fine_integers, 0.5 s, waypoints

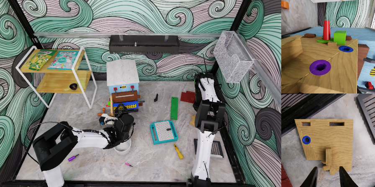R 416 -427 75, -25 -25 -94, -83 55 8, 36. L 384 46 162, 97 14 -19, 19 3 98, 49. Camera -124 -68 885, 65 1 -76, 1 -100 0
41591,-42674,7493,13401,-24500,1383,3642,38382,4603,16150,12620,14645,12068,4870

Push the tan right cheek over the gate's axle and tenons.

41314,-42923,6466,13420,-24553,1353,3590,38352,4604,16163,12645,14643,12065,528
